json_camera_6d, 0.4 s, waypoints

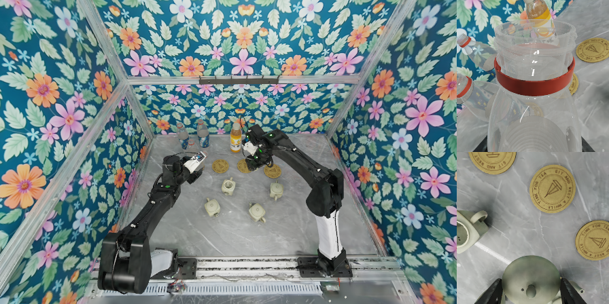R 121 64 877, -13 45 88, 83 -43 35, 52. L -144 54 847, 37 -34 86, 71 70 -3, 59. Camera 888, -1 -63 -78
{"right": {"position": [0.121, 0.064, 0.877], "rotation": [-0.539, -0.781, 0.315, 0.832, -0.434, 0.346], "gripper": 0.052}, "left": {"position": [-0.144, 0.054, 0.847], "rotation": [0.597, -0.622, -0.507, 0.710, 0.703, -0.027], "gripper": 0.059}}

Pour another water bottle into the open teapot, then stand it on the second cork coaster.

{"right": {"position": [0.121, 0.064, 0.877], "rotation": [-0.539, -0.781, 0.315, 0.832, -0.434, 0.346], "gripper": 0.041}, "left": {"position": [-0.090, 0.108, 0.870], "rotation": [0.883, -0.365, -0.296, 0.408, 0.907, 0.099], "gripper": 0.046}}
